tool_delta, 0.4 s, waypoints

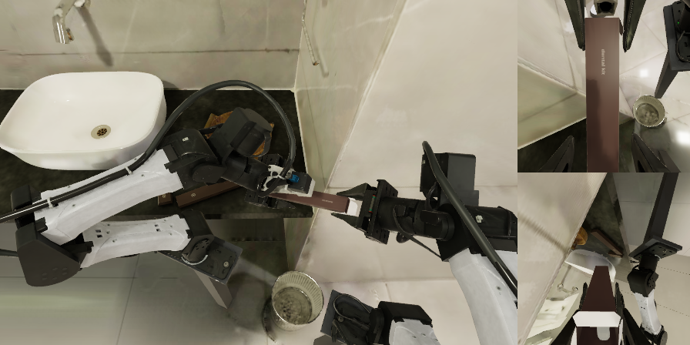R 159 491 255, -66 60 46, -31 34 -89, 36. L 68 512 297, 76 65 0, -30 35 -89, 51. Camera 705, 0 83 56, 100 0 0

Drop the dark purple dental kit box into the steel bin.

R493500499500497500489 L500500500500500500501
